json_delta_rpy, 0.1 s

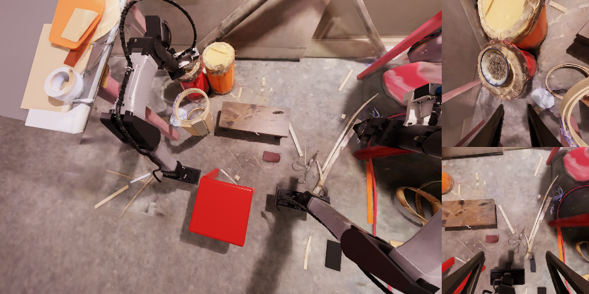R 276 -361 317, 48 -1 -88, -1 -100 1, 93. L 477 354 226, 49 8 -87, -73 -51 -46, 36. Camera 67 19 730, 17 14 -98, 21 -97 -11

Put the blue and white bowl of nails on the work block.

{"left": {"position": {"x": 4.9, "y": -0.3, "z": 0.3}, "rotation": {"roll": 1.1, "pitch": 0.2, "yaw": -1.3}}}
